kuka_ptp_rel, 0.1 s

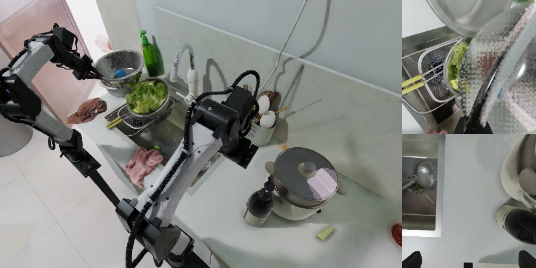R joints 3 80 99 -86 1 0, 282 -300 290, 40 0 -92, 4 -100 1, 92. L joints 36 74 78 -67 25 -49, 279 419 238, 57 -12 -81, 80 -16 58, 13. Camera -53 -462 812, 48 41 -77, 64 -77 -1

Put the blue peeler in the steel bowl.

R: PTP_REL {A1 0.06, A2 0.05, A3 0.02, A4 0.06, A5 0.09, A6 0.20}
R: GRIP(92.8)
L: PTP_REL {A1 0.99, A2 1.85, A3 1.05, A4 1.06, A5 -0.70, A6 -0.73}
L: GRIP(0.0)
